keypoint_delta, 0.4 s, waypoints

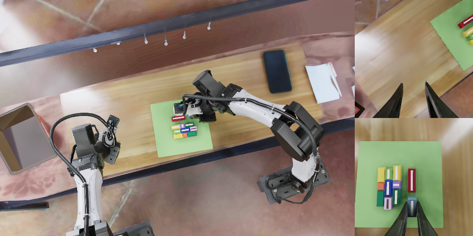R 49 1276 293, -49 87 -8, -16 0 99, 15. L -221 1230 191, 19 88 44, 91 1 -41, 40. Camera 1304, 0 98 21, 100 0 0

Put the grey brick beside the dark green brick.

R492517494501499502502500488 L502498499512496499505498506
